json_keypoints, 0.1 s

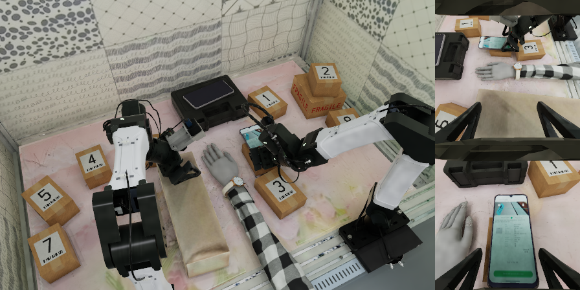R 332 -142 63, 71 -2 -71, -5 -100 -1, 91. L 316 113 187, -1 -69 -72, -100 0 2, 91. Camera -186 270 909, 56 -27 -78, -43 -90 0
{"right": {"points": [247.8, -139.0, 147.7, 335.1, -86.4, 63.4, 329.9, -197.5, 62.1]}, "left": {"points": [317.9, 196.0, 273.1, 260.8, 112.5, 187.9, 371.6, 112.9, 185.5]}}

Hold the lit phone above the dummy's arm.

{"right": {"points": [247.1, -139.8, 145.6, 332.4, -88.1, 58.5, 327.1, -200.0, 58.9]}, "left": {"points": [317.8, 196.0, 272.9, 260.3, 112.6, 187.8, 372.1, 113.0, 185.3]}}
